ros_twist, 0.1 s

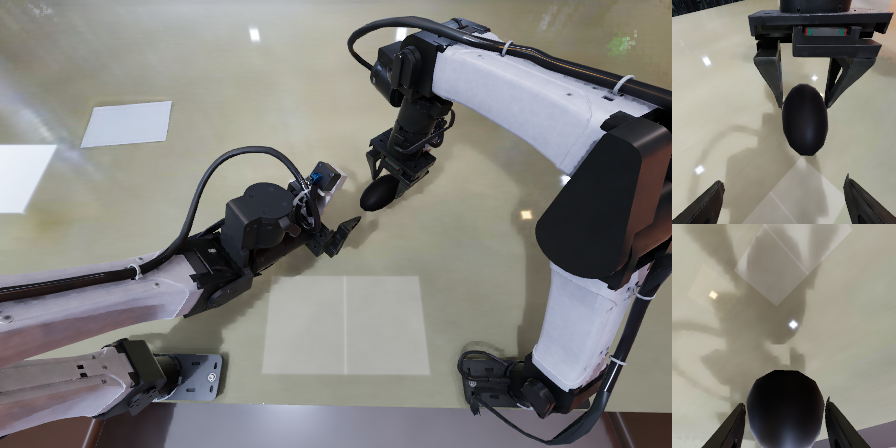R 344 -89 95, -16 13 -98, -71 -70 2, 55. L 283 9 118, 63 -64 -44, -71 -70 0, 83. Camera 54 3 555, 40 2 -91, 2 -100 -1

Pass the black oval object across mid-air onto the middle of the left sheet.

right_twist: {linear: {x: 0.002, y: 0.033, z: -0.002}, angular: {x: 0.00, y: 0.00, z: 0.00}}
right_gripper: {position: 0.043}
left_twist: {linear: {x: 0.000, y: 0.000, z: 0.000}, angular: {x: 0.00, y: 0.00, z: 0.00}}
left_gripper: {position: 0.084}
